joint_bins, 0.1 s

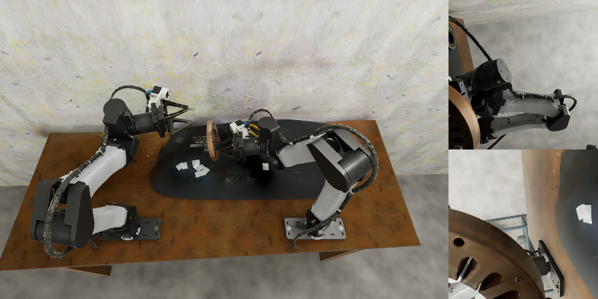R joints 34 99 34 46 -54 79, 241 15 125, 1 98 -19, -10 -19 -98, 28. L joints -9 69 33 42 70 -90, 260 109 288, 18 -98 4, -12 2 99, 79. Camera -195 11 894, 49 -2 -87, -1 -100 2

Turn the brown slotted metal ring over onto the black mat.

128 123 131 108 130 119 0 135 123 130 123 127 128 218
